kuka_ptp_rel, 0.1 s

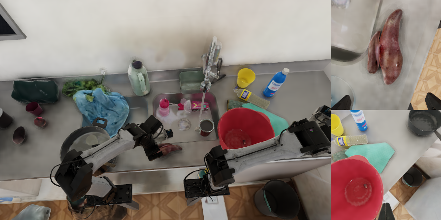R joints -82 80 102 -77 -24 -30, 110 -530 348, 47 -46 -76, -70 -71 0, 0. L joints -47 83 56 -48 8 24, 186 -1 101, 7 -28 -96, -95 -30 2, 93. Camera -129 -40 988, 51 -2 -86, -7 -100 -2

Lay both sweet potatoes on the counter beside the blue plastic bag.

L: PTP_REL {A1 -0.17, A2 0.65, A3 0.26, A4 0.32, A5 0.00, A6 0.24}
L: GRIP(94.4)
